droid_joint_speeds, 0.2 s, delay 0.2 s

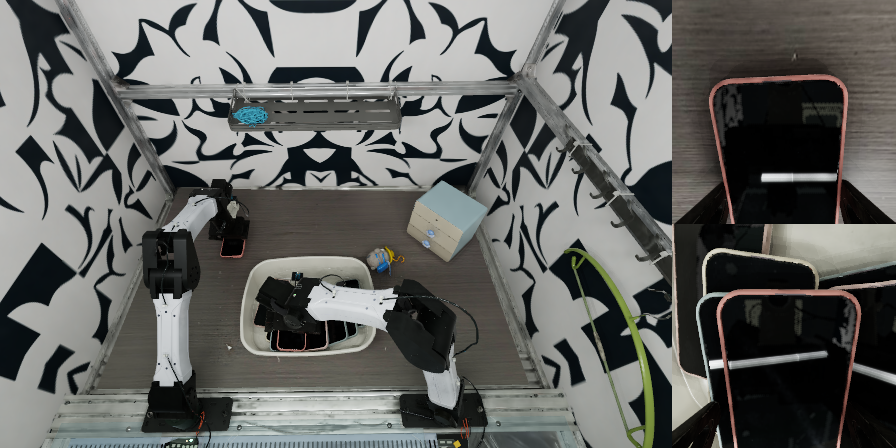R joints 64 111 80 -44 7 64, 201 67 58, 21 20 -96, 1 -98 -20, 90. L joints -2 139 119 -58 0 -1, 517 289 16, 19 -1 -98, -1 -100 0, 77. Camera -128 -42 885, 63 -1 -78, -2 -100 0

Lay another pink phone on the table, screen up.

[0.01, 0.01, 0.02, -0.02, 0.01, 0.00, 0.08, -0.01, -0.01, -0.02, 0.01, -0.01, -0.01, 0.00]
